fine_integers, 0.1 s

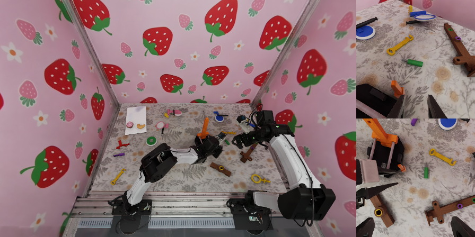R 289 -278 205, 40 22 -89, 44 -90 -3, 96. L 316 -193 82, 51 -69 -51, -79 -61 4, 30. Camera -118 62 886, 63 0 -78, -1 -100 -1
28895,-27767,20472,-28563,-6529,-6813,9560,31611,-19322,8198,21521,-10260,12060,3024

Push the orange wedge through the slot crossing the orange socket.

28897,-27768,20473,-28544,-6533,-6831,9560,33405,-17847,8620,22040,-9719,12679,2938
